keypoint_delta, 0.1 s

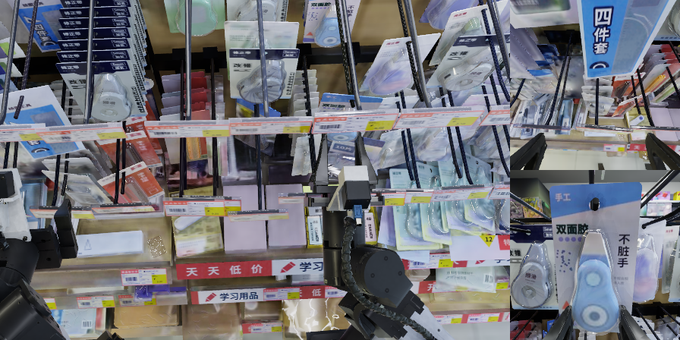R 117 748 333, -2 -32 95, 100 1 2, 43. L -311 802 253, -7 56 83, 100 1 8, 93. Camera 1213, 0 93 36, 100 0 0

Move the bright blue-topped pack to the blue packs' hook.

R500501503518503501480502501 L500500500
